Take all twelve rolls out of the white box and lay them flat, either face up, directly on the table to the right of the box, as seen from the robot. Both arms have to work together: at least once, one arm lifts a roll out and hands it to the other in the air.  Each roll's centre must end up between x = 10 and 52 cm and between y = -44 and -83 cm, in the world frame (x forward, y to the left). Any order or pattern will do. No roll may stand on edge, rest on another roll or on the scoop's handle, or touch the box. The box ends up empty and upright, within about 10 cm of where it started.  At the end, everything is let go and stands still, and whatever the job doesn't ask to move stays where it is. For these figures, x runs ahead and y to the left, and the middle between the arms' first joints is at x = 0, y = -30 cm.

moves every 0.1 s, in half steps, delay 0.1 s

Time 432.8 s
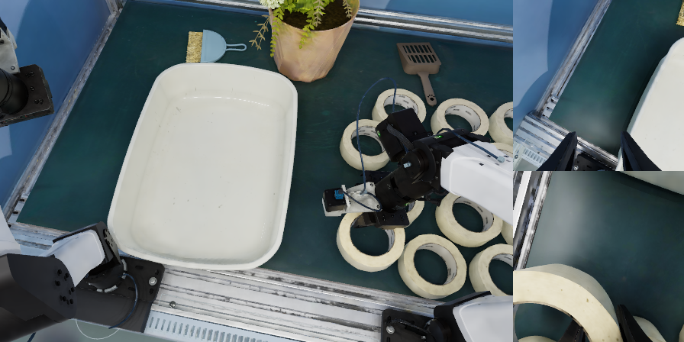C561 R547673316464593498486497599026 L410625347483587546594500534042

R492512481487500509490
R492508481487500509490
R492504481487500509490
R492504481487500509490
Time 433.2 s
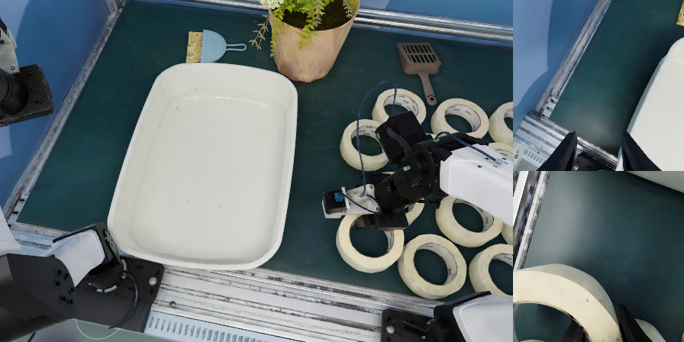C561 R547674316463593498486496599026 L410625347483587546594500534042

R492504479485500507490
R492504479485500507490
R492504479485500507490
R492504481485500507490
R492504479485500507490
R492502481485500507490
R492504479485500507490
R492504481485500507490
R492504479485500507490
R492504479485500507490
R492504479485500507490
R492502481485500507490
R494504481485500507490
R495502483487500507490
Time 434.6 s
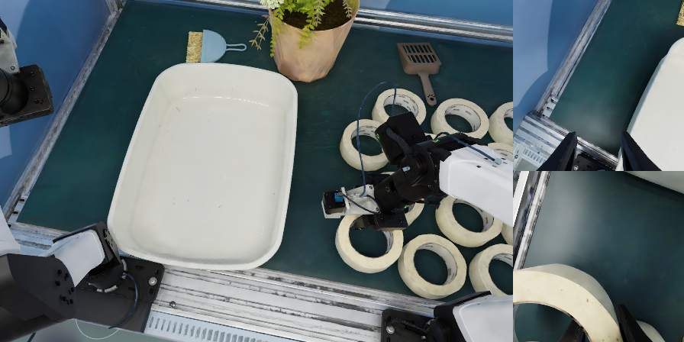C561 R547675315463593497486497599026 L410625347483587546594500534042

R495500485489500506490
R495500485491500506490
R495502485491500506490
R495502485491500506490
R495502487491500506490
R495500487491500504490
R495500487491498504490
R495506485491500504490
R495512485491500504490
R495516483489500504490
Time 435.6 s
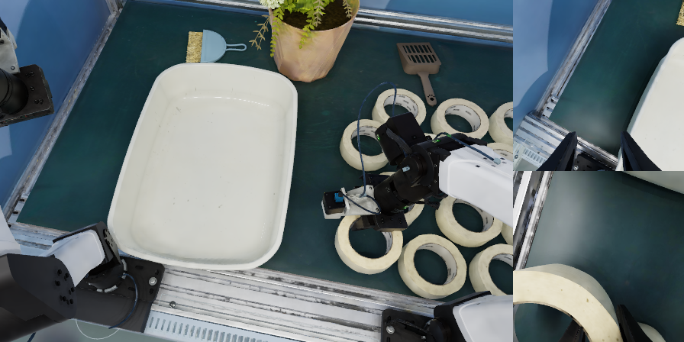C561 R547675315462592497486497599026 L410625347483587546594500534042

R495520483489500504490
R493522485489500504490
R493522485491500504490
R493520487491500506490
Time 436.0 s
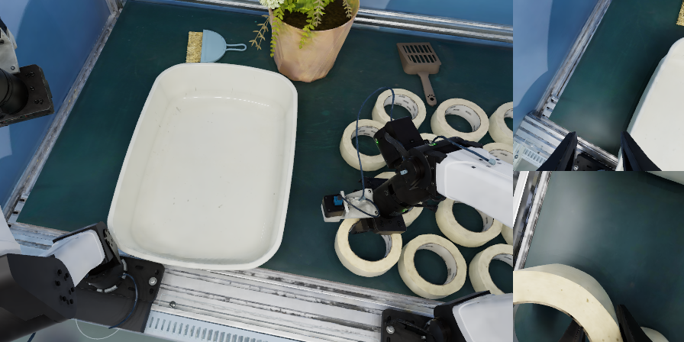C561 R547678315462593496486499599026 L410625347483587546594500534042

R493518487491500506490
R493520487491500504490
R493522487491500504490
R493520487491500504490
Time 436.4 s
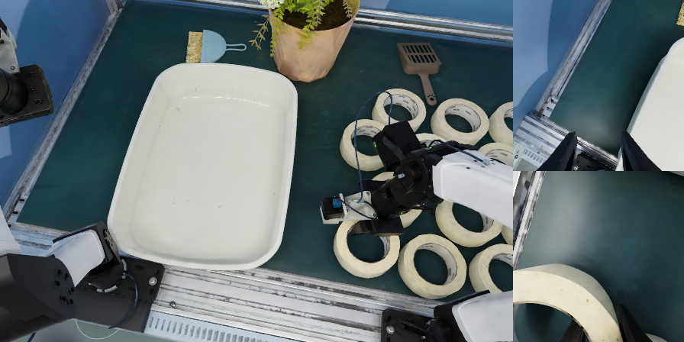C561 R547680315462592496486499599026 L410625347483587546594500534042

R493520487491500504490
R493520487491500506490
R493522487491500504490
R493520485491500504490
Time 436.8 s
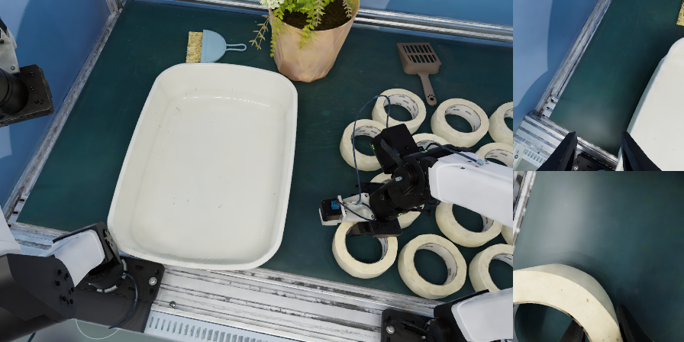C561 R547683315462592496486498599026 L410625347483587546594500534042

R493520487491500504490
R493520485491500506490
R493524485491500504490
R495522485491500504490
